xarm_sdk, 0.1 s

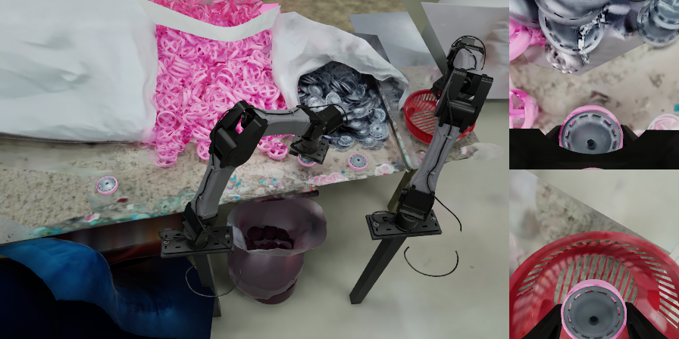R 393 -561 98, 12 -28 -95, -88 -48 3, 64. L 246 -56 47, 28 -13 -95, -47 -88 -2, 64. Camera -520 193 1064, 58 -6 -81, -9 -100 0
right.set_servo_cartesian([392.6, -560.6, 97.6, 178.1, -17.6, -60.5])
right.set_gripper_position(594)
left.set_servo_cartesian([246.4, -56.2, 47.1, -178.7, -18.1, -28.3])
left.set_gripper_position(588)

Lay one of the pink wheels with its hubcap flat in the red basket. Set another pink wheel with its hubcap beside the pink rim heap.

right.set_servo_cartesian([396.7, -565.8, 106.3, 179.2, -18.8, -59.7])
right.set_gripper_position(491)
left.set_servo_cartesian([247.4, -65.1, 50.0, -179.3, -18.7, -29.1])
left.set_gripper_position(492)
